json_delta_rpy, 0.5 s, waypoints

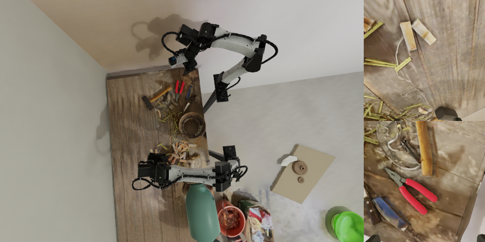R 281 -315 229, 45 16 -88, 40 -92 4, 81. L 474 158 136, 27 -35 -90, 92 -19 35, 42. Camera 313 93 960, -1 -14 -99, -100 9 0

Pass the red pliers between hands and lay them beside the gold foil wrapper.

{"right": {"position": {"x": 25.0, "y": -12.0, "z": -85.6}, "rotation": {"roll": -6.4, "pitch": -11.5, "yaw": 39.3}, "grip": 0.85}, "left": {"position": {"x": -109.8, "y": -38.3, "z": 128.5}, "rotation": {"roll": 10.5, "pitch": -13.7, "yaw": -26.8}, "grip": 0.47}}
